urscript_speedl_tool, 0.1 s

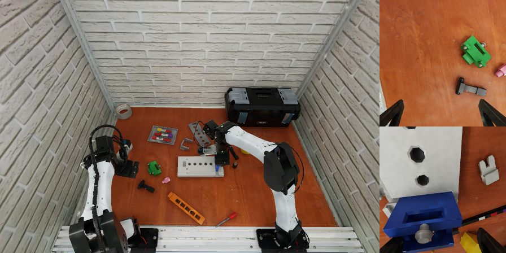R 167 825 465, 14 98 11, 4 -12 99, 84. L -276 761 369, 6 93 36, 98 0 -18, 94. Camera 895, 1 78 62, 100 -1 0

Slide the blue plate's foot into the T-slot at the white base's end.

speedl(in_tool([-0.004, 0.008, -0.082, 0.03, -0.02, 0.01]), a=5) # right
rq_move(26) # right
speedl(in_tool([0.000, 0.000, 0.000, 0.00, 0.00, 0.00]), a=5) # left
rq_move(0) # left
